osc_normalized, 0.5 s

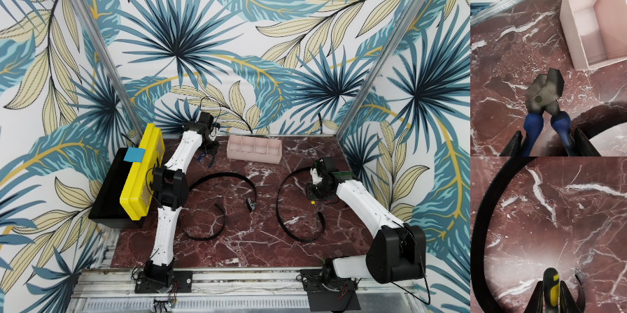R 298 -285 107, 28 -2 -96, -6 -100 1, 15. L 537 159 117, 36 -15 -92, -43 -90 -2, 51. Camera -103 68 891, 61 -3 -79, -1 -100 2

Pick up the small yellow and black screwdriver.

[0.000, 0.001, 0.000, 0.000, 0.000, 0.003, 0.81, 0.000, 0.003, 0.001, 0.000, 0.000, 0.000, 0.03]
